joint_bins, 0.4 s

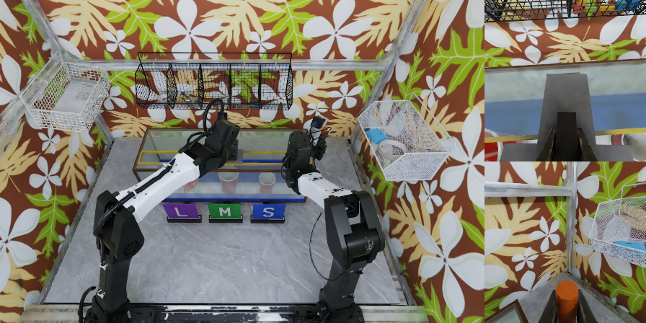R joints 13 105 68 36 56 1, 509 -331 281, 73 -68 -1, -68 -73 0, 17. L joints -40 119 113 -35 -29 -21, 484 4 257, 82 -6 -57, -8 -100 -1, 16. Camera -118 -54 895, 63 0 -77, -1 -100 0

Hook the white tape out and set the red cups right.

128 128 128 128 128 128 0 128 128 120 137 128 128 0
